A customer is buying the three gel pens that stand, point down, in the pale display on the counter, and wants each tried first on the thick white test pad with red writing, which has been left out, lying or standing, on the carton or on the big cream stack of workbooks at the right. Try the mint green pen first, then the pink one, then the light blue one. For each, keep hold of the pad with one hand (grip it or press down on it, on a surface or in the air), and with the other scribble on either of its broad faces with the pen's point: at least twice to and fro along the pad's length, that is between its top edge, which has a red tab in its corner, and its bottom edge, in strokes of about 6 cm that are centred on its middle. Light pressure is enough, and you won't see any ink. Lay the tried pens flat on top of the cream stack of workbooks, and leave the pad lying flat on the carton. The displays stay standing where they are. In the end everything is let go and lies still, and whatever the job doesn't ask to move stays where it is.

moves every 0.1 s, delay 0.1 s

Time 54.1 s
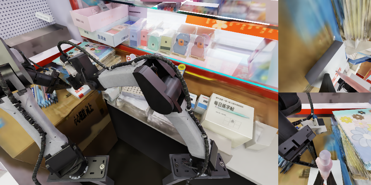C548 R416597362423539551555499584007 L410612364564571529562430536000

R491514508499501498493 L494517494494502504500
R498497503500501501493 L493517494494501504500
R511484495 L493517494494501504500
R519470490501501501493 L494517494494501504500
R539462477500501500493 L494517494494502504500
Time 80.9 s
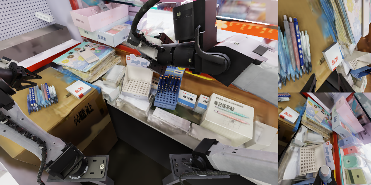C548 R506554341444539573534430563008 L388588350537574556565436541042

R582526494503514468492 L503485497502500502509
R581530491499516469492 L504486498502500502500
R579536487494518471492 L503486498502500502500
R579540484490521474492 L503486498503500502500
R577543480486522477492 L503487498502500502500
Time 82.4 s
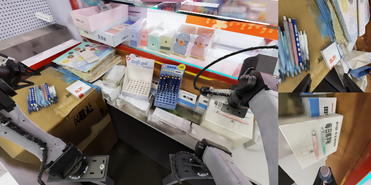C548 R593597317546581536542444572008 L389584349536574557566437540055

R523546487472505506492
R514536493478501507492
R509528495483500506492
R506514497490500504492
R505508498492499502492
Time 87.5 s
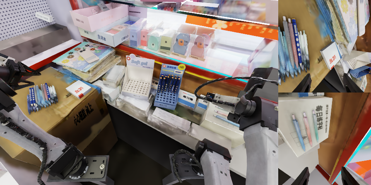C548 R595589310562562547529425560055 L389585349536573557566436540055

done
